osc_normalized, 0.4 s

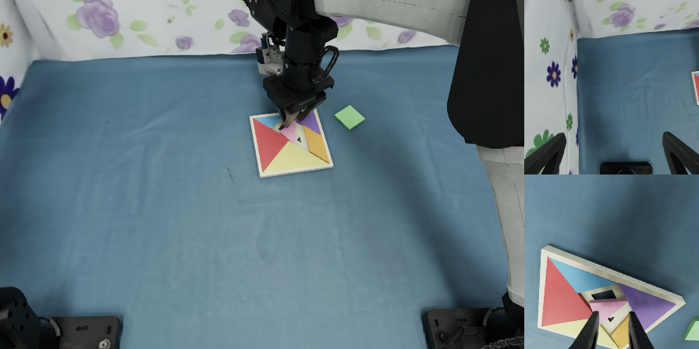R 364 -46 29, -7 1 -100, 51 -86 -4, 28. L 277 351 316, 46 -1 -89, -2 -100 0, 94. Camera -5 31 497, 47 -3 -88, -2 -100 3

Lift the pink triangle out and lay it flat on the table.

[-0.018, -0.007, 0.000, 0.023, 0.000, -0.464, 0.42, 0.000, 0.000, 0.000, 0.000, 0.000, 0.000, -1.00]
